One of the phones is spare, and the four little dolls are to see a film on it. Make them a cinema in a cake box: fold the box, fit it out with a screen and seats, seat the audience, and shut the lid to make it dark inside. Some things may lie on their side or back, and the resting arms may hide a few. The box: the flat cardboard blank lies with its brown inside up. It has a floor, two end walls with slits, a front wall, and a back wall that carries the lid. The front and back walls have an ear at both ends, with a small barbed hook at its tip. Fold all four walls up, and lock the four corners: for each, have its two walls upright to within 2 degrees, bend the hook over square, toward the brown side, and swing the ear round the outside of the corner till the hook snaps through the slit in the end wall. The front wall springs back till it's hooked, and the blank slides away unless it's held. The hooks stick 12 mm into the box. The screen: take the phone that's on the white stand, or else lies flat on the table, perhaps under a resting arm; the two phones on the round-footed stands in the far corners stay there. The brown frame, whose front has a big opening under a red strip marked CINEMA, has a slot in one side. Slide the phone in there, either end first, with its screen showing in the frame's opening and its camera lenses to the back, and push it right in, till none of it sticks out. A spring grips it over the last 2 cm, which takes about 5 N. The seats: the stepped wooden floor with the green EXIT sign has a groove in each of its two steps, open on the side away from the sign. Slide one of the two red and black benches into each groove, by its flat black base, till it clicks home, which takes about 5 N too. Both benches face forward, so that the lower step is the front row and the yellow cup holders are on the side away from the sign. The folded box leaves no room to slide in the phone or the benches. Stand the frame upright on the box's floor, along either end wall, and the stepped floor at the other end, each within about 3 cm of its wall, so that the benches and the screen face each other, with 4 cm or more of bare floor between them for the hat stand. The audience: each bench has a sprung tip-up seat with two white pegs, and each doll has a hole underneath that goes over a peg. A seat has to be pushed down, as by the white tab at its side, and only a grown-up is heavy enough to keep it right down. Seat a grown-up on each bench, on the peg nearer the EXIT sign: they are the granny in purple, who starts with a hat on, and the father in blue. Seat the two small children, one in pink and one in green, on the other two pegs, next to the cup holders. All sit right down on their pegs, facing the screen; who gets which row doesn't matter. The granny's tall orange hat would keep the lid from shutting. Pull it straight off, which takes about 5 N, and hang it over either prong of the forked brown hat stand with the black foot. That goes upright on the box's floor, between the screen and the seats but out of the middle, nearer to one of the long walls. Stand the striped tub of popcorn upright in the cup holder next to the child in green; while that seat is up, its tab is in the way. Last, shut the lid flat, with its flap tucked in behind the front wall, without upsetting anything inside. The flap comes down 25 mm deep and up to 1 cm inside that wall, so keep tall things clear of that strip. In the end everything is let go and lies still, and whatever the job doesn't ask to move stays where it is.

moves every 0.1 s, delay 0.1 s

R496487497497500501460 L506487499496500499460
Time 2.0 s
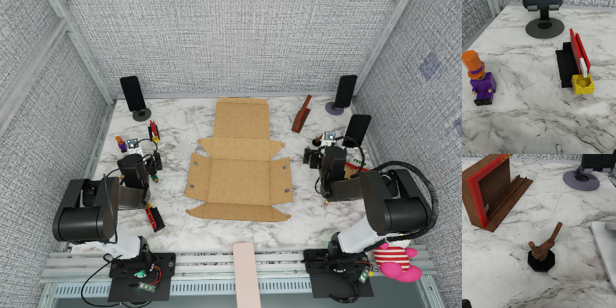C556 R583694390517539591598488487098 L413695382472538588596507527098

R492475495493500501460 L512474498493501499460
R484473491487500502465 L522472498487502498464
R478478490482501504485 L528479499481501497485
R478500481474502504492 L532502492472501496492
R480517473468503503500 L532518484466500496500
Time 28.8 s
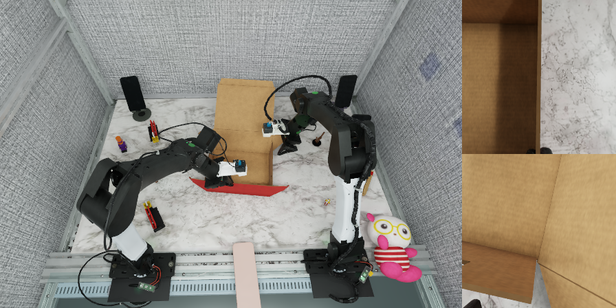C556 R542698397450587496485496599085 L497693350560580495491500400002

R494496494489492528500 L498505503500496503498
R495498496490492528500 L498505503500496503498
R496497497491493528500 L498505503500496503498
R497496500492493528500 L498505503500496503498
R491495498494495521500 L498505503500496503498
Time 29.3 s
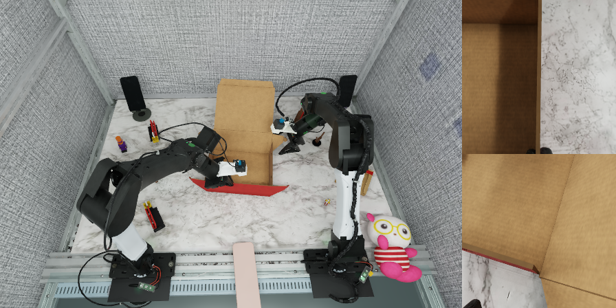C556 R542699398426566484478499598085 L497693350560580495491500400002

R485494495496496514500 L498505503500496503498
R481492492496497508500 L498505503500496503498
R480493494497498505500 L498505503500496503498
R485493486497499504500 L498505503500496503498
R491492480497500503500 L498505502500497503498
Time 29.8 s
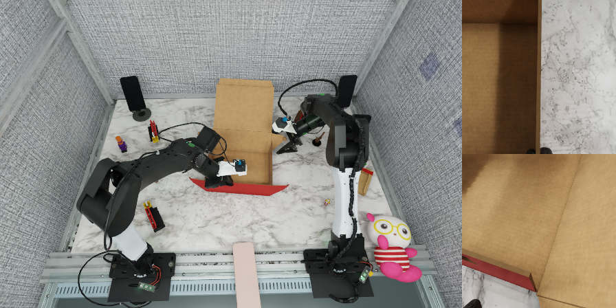C556 R539699398421558482476497597085 L497693350560580495492500400002

R492489472497500503500 L498505501501497503498
R493486468496499501500 L499505501501497503498
R493487471495498501500 L498505502501497503498
R492490473494498501500 L498505503501496503498
R492491473493497501500 L498505503501496503498
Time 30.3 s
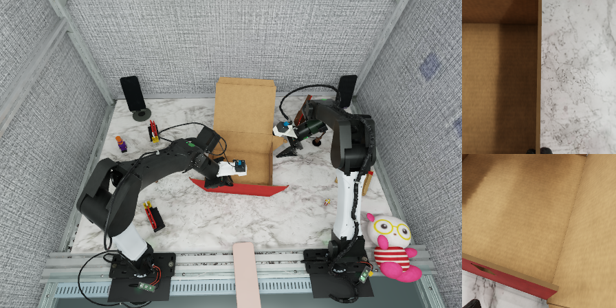C556 R538698394419557486478493597086 L497693350560580495491500400002

R492491473493497501500 L498505503501496503498
R492492473492497500500 L498505503501496503498
R492493472492497500500 L498505503501496503498
R491493470491497500500 L498505503501496503498
R492493470491497500500 L498505503501496503498
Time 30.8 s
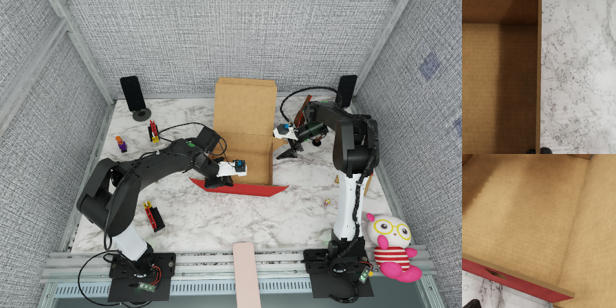C556 R538698391419557487478491597086 L497693350560580495491500400002

R492494470491497500500 L498505503501496503498
R492495470491498500500 L498505503501496503498
R492495472491498500500 L498505503501496503498
R492496475491497500500 L498505504501496503498
R493496479491497499500 L498505503501496503498
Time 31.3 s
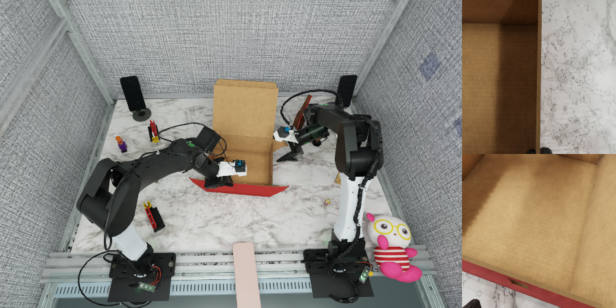C556 R538697388419557487478491597086 L497693350560580495491500400002

R493496479490497499500 L499505503501496503498
R492496479490497499500 L498505504501496503498
R492496479491497499500 L498505504501496503498
R493496479491497499500 L498505504501496503498
R494496481491498500500 L498505503501496503498
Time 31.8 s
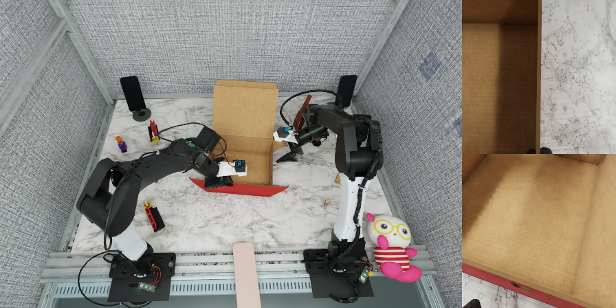C556 R537697387419557486478492597086 L497693350560580495491500400002

R496496483492498500500 L499505504501496503498
R497496485493498500500 L499505504501496503498
R497496485493498500500 L498505504501496503498
R497496486493499500500 L498505504501496503498
R498497487494499500500 L499505504501496503498
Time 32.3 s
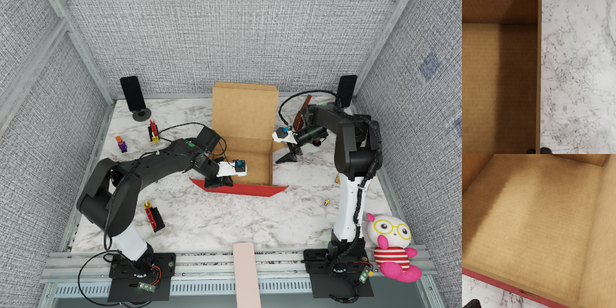C556 R537697386419557485477494597086 L497693350560580494491500400002

R498496487494499500500 L499505504501496503498
R497497487494499500500 L499505504501496503498
R498497487494499500500 L499505504501496503498
R498496488494499500500 L498505504501496503498
R498497488494499500500 L499505504501496503498
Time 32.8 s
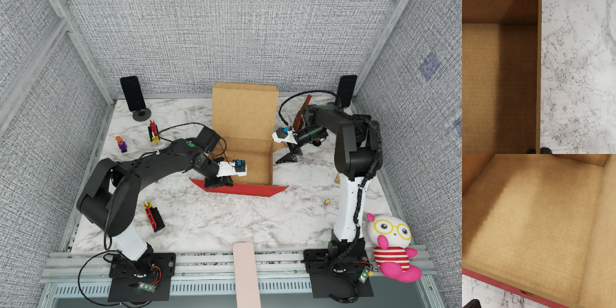C556 R537697386419557484477494597086 L497693350560580494491500400002

R498497488494499500500 L499505504501496503498
R498497488494499500500 L499505504501496503498
R498497488494499500500 L499505504501496503498
R498497488494499500500 L499505504501496503498
R498497488494499500500 L498505504501496503498
R498497488494499500500 L499505504501496503498
R498497485494499500500 L499505504501496503498
R498497482494499500500 L498505504501496503498
R498497482494499500500 L498505504501496503498
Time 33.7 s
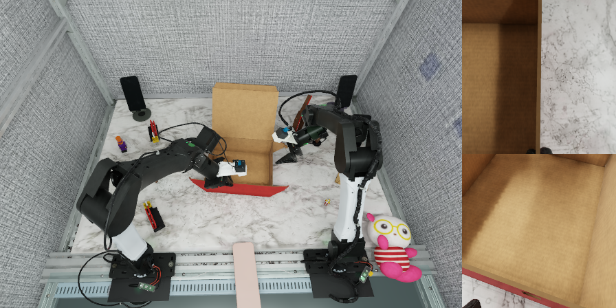C556 R537697385419557484477495597086 L497693350560580494491500400002

R498497486495499500500 L499505504501496503498
R498497488495499500500 L499505505501495503498
R497497488495499500500 L499505505501495503498
R497497488495499500500 L499505505501495503498
R498497488495499500500 L499505505501495503498
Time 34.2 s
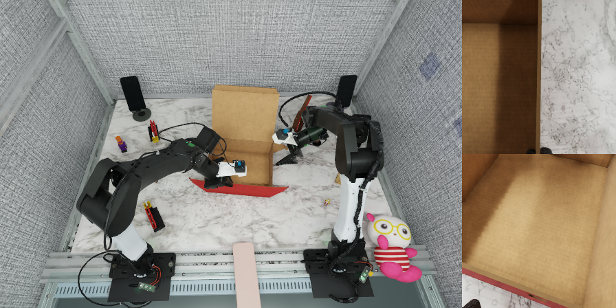C556 R537697384419557484477495597086 L497693349560580494490500400002

R498497488495499500500 L499505505501495503498
R497497488495499500500 L499505505501495503498
R497497488495499500500 L499505505501495503498
R497497488495499500500 L499505505501495503498
R497497488495498500500 L499505505501495503498
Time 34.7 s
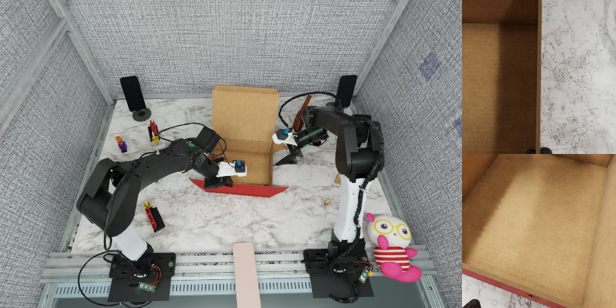C556 R537697384419557484477495597086 L497693349560580494490500400002

R498497488495498500500 L499505505501495503498
R498497488495498500500 L499505505501495503498
R498497488495498500500 L499505505501495503498
R497497488495498500500 L499505505501495503498
R497497488495498500500 L499505505501495503498
R499497495495499500500 L499505505501495503498
R500497502495499500500 L499505505501495503498
R500497508495499500500 L499505505501495503498
R500498513495499501500 L499505505501495503498
R505499517497500502500 L499505505501495503498
R510498520 L499505504501496503498
R511499519 L499505504501497503498
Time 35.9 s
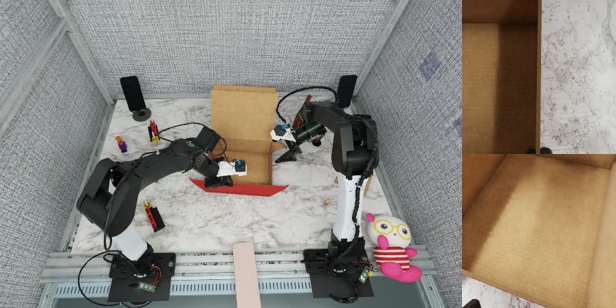C556 R535695386421557479474500597086 L497693350560580495492499400002

R520494520501502502500 L499505503501498503498
R527490521502503502500 L498505502501498503498
R526491521503503502500 L499505502501498503498
R522498517503504501500 L499505502501498503498
R515506514502503501500 L498505502501498503498
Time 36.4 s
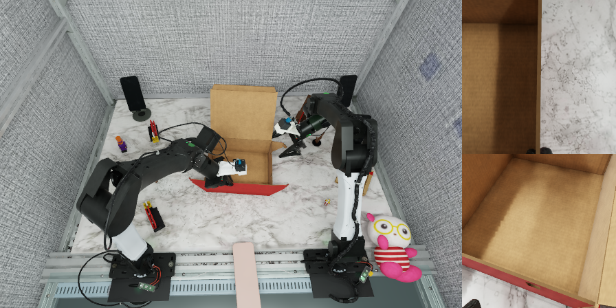C556 R539690388420556477473501596086 L497693350560580495493499400002

R512509514502503500500 L498505501501498503498
R512510515503503500500 L498505501501498503498
R512510516503503500500 L498505501501498503498
R510509515503503500500 L498505501501498503498
R508506512504502500500 L498505501501499503498
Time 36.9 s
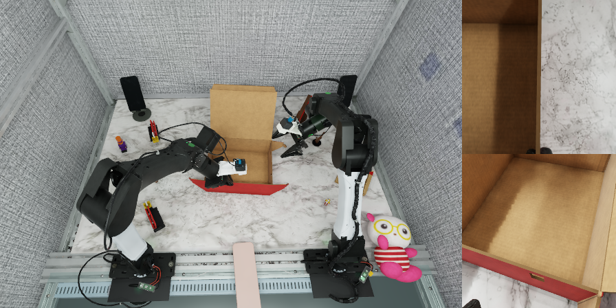C556 R541691389420555477474503597086 L497693350560580496494499400002

R504502508504501500500 L498505501501499503498
R501500505503500500500 L498505501501499503498
R500500503 L498505501501499503498
L498505501501499503498
L498505501501499503498
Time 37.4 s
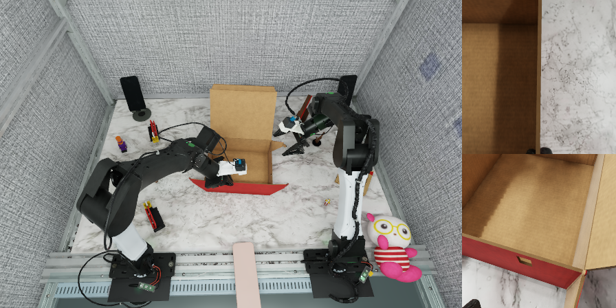C556 R542692391419556480476499597086 L497693350560580496494500400002

L498505501501499503498
L498505501501499503498
R500488500502500501500 L498505501501499503498
R499476501504500502500 L498505501501499503498
R499464502507500503500 L498505501501499503498
R500455501507500504500 L498505501501499503498
R500460498505500504500 L498505501501499503498
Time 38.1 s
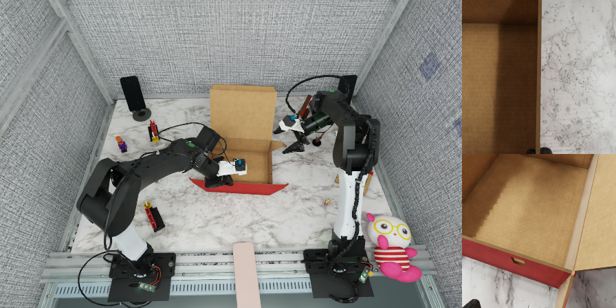C556 R542689393419556482475495597086 L497693350560580496494500400002

R500466497504501503500 L498505501501499503498
R499474494502501503500 L498505501501499503498
R499478494 L498505501501499503498
R499482493499506497460 L498505501501499503498
R500484492496512492460 L498505501501499503498
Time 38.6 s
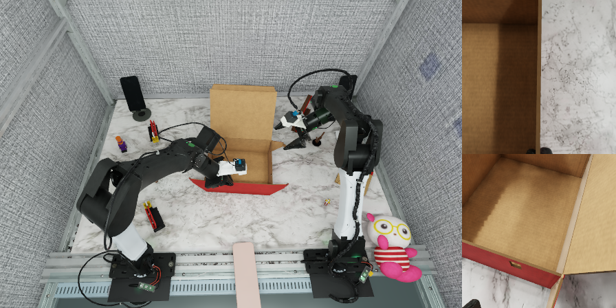C556 R543684394419556484475492597077 L497693350560580496494500400002

R502489494495517487461 L498505501501499503498
R505497499495520484481 L498505501501499503498
R507505502494522482490 L498505501501499503498
R507510504494524482500 L498505501501499503498
R508510506495525483500 L498505501501499503498
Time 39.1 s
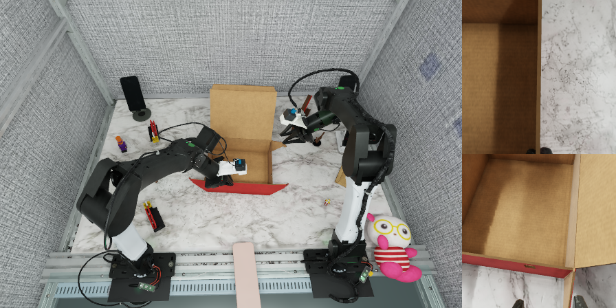C556 R544681390424565494494503600029 L497693350560580496494500400002

R508507507497526483500 L498505501501499503498
R509505508499527484500 L498505501501499503498
R509505508499528485500 L498505501501499503498
R509505509500529486500 L498505501501499503498
R510504510501530487500 L498505501501499503498
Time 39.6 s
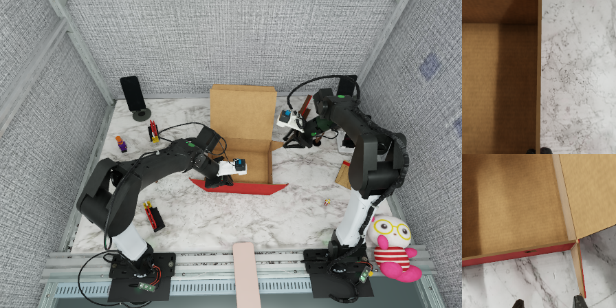C556 R546684387439579508527511596029 L497693350560580496494500400002

R510504511503531488500 L498505501501499503498
R510502511504531489500 L498505501501499503498
R510501512506531491500 L498505501501499503498
R511500514507532492500 L498505501501499503498
R511500514508532493500 L498505501501499503498
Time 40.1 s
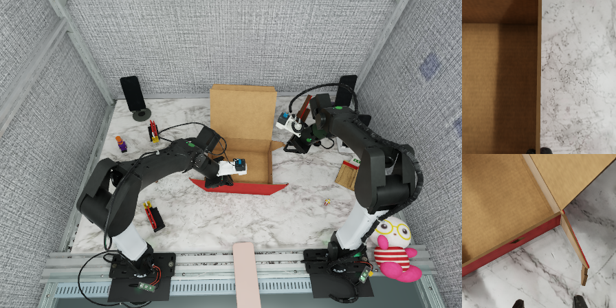C556 R548687385453586521554510583029 L497693350560580496494500400002

R511498515509532494500 L498505501501499503498
R508496516510525496500 L498505501501499503498
R506493518510517497500 L498505501501499503498
R505491518509511498500 L498505501501499503498
R503491516509507499500 L498505501501499503498
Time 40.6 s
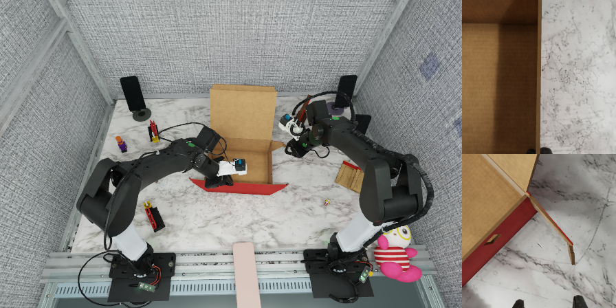C556 R551689384466588532575505566029 L497693350560580496494500400002

R502491514508505499500 L498505501501499503498
R501491513508504499500 L498505501501499503498
R500492511507502500500 L498505501501499503498
R499494508506501500500 L498505501501499503498
R500496505504500500500 L498505501501499503498
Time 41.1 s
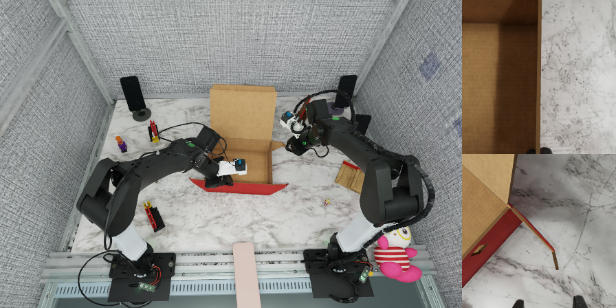C556 R551687387468587538578501563029 L497693350560580496494500400002

R500499503 L498505501501499503498
L498505501501499503498
L498505501501499503498
L498505501501499503498
L498505501501499503498
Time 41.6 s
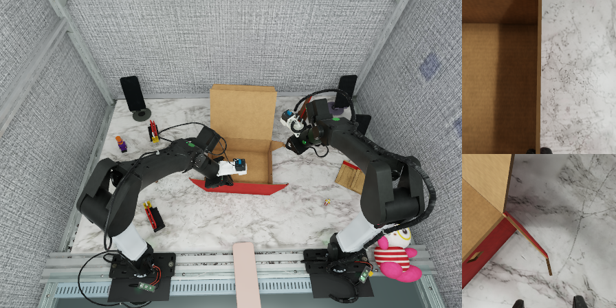C556 R551686388469586541578499563029 L497693350560580496494500400002

L498505501501499503498
L498505501501499503498
L498505501501499503498
L498505501501499503498
L498505501501499503498
L498505501501499503498
R498510503 L498505501501499503498
R496519506499500500500 L498505501501499503498
R493526510 L498505501501499503498
R490531513 L498505501501499503498
R491526512 L498505500501499503498
R493518511 L498505501501499503498
R496509509 L498505501501499503498
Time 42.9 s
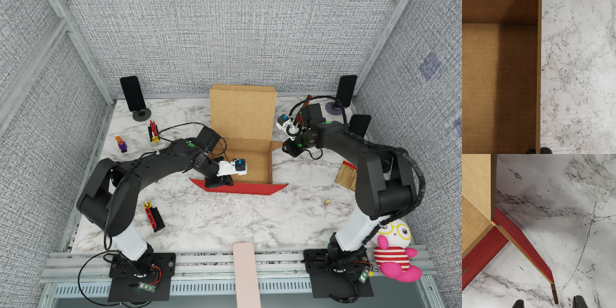C556 R549695390468587539577500564029 L497693350560580496494500400002

R497506507 L498505501501499503498
R498506504499502500478 L498505501501499503498
R499507503499502500478 L498505501501499503498
R499507503498502500490 L498505501501499503498
R499507503 L498505501501499503498
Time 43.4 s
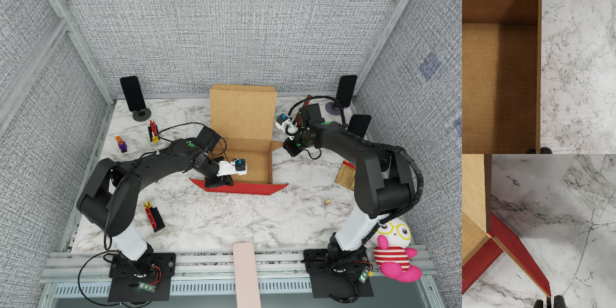C556 R549695392468586540577499564005 L497693350560580496494500400002

R499506502 L498505501501499503498
R499501502 L498505501501499503498
R498497499501508500500 L498505501501499503498
R496496495501515500500 L498505501501499503498
R496496492500521500500 L498505501501499503498
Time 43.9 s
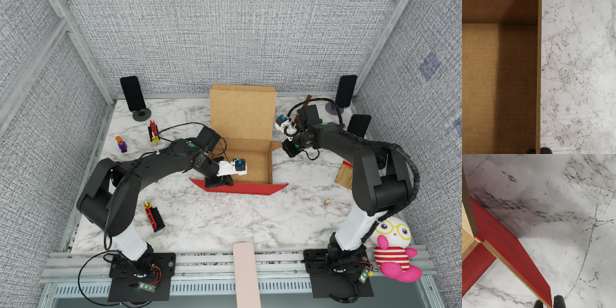C556 R548698392470587540580500560005 L497693350560580496494500400002

R497494489500524501500 L498505501501499503498
R497491490500526501500 L498505501501499503498
R497490491500527501500 L498505501501499503498
R496491491499527501500 L498505501501499503498
R497492490498527501500 L498505500
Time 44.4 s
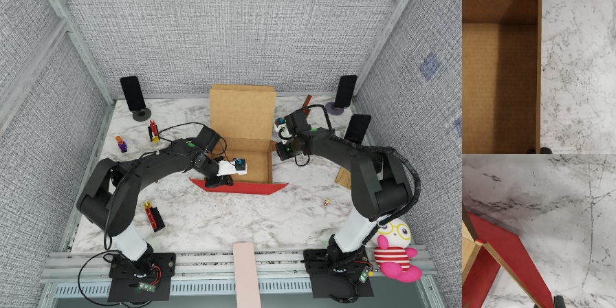C556 R545699388487589544595498532005 L497693351560580496494499400002

R497492490497527501500 L498505500
R497491491496528501500 L498505500
R496490492496528501500 L498505500
R496493494495528501500 L498505500
R496496494495528501500 L498505499
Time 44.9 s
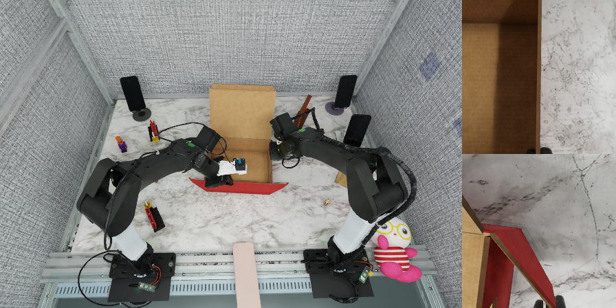C556 R541698384500591542600500502005 L497693351560580496495499400002

R496496493494528501500 L498505499
R495495493493528502500 L498505499
R495494492493528502500 L498505499
R497494494493528503500 L498505499
R498495494492527503500 L498505499
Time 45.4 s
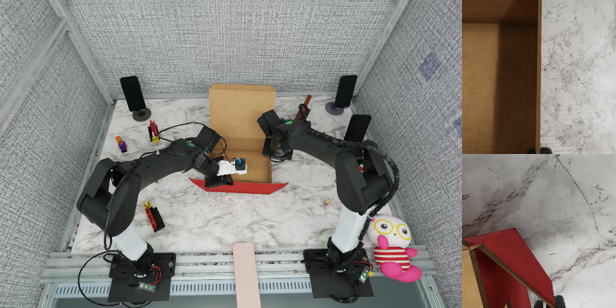C556 R539696383511593534595500468005 L497693351560580497495499400002

R500496495491527504500 L498505499
R501497496491527504500 L498505499
R503499495490527505500 L499505498
R504500496490527506500 L498505498
R504501495490526508500 L498505498
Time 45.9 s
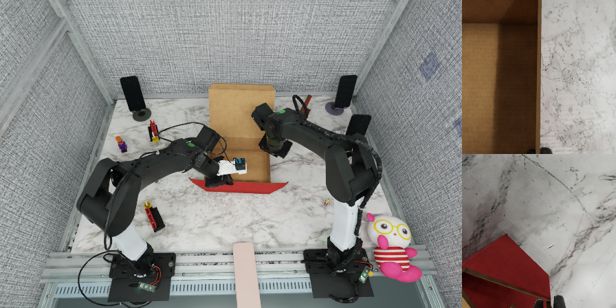C556 R538695384516596524582501443005 L497693351560580497495500400002

R504502496490526508500 L498505498
R504502496489526509500 L499505498
R504502496489526508500 L498505498
R504503496489526509500 L498505498
R504502495489526509500 L498505498
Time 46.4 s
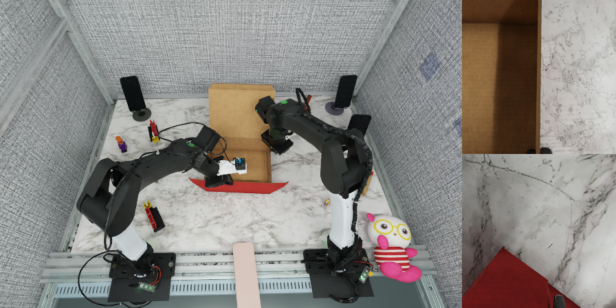C556 R538695386511599512559503420005 L497693351560580497495500400002

R504502496490526510500 L498505498
R504502497490526511500 L499505498
R504501496492519508500 L498505498
R504500494493511504500 L498505498
R505501493494506501500 L498505498
